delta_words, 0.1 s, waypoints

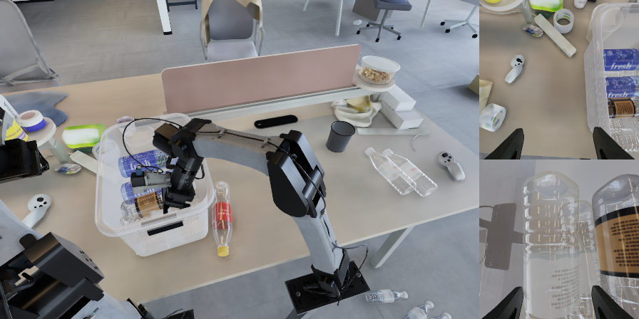R -191 564 327, -44 79 -43, -31 32 90, 70. L -440 380 317, -17 84 52, 95 -1 32, 70. Camera 719, 0 74 67, 100 0 0

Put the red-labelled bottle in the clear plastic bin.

R right 10 up 30 away 10 tipaway 1 cw 1 open 1 L right 1 away 1 tipaway 0 open 1
